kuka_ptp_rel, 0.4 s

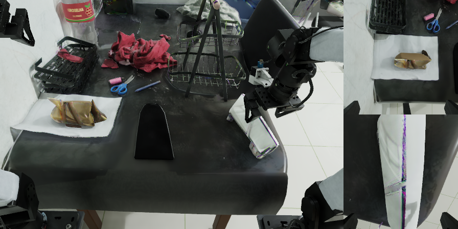R joints 9 85 61 -57 -5 -7, 278 -255 102, 14 10 -98, 27 -96 -6, 95. L joints 14 76 99 -83 7 11, 278 357 318, 50 0 -87, 1 -100 0, 95. Camera -184 -3 560, 71 1 -70, 2 -100 1

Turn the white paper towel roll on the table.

R: PTP_REL {A1 0.63, A2 4.24, A3 -5.02, A4 9.53, A5 0.17, A6 0.14}
